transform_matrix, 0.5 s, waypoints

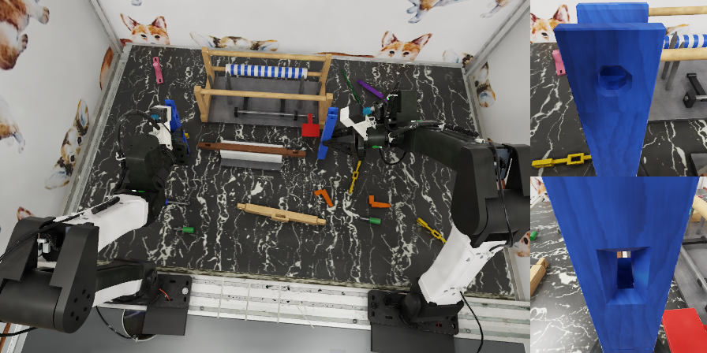R 383 -94 112, 4 95 -30, 100 -4 0, 22. L 369 285 122, 93 -2 -36, -3 -100 -1, 20. Camera -33 35 801, 40 3 -92, 8 -100 1
right matrix: 0.015 0.999 0.042 0.383 0.295 -0.044 0.954 -0.094 0.955 -0.002 -0.295 0.112; gripper: 0.022
left matrix: 0.357 -0.029 0.934 0.369 -0.018 -1.000 -0.024 0.285 0.934 -0.008 -0.358 0.122; gripper: 0.020

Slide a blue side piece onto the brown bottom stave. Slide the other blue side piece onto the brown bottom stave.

right matrix: 0.010 1.000 0.016 0.380 0.265 -0.018 0.964 -0.089 0.964 -0.006 -0.265 0.114; gripper: 0.000
left matrix: 0.271 -0.015 0.962 0.373 -0.002 -1.000 -0.015 0.279 0.963 0.002 -0.271 0.137; gripper: 0.000
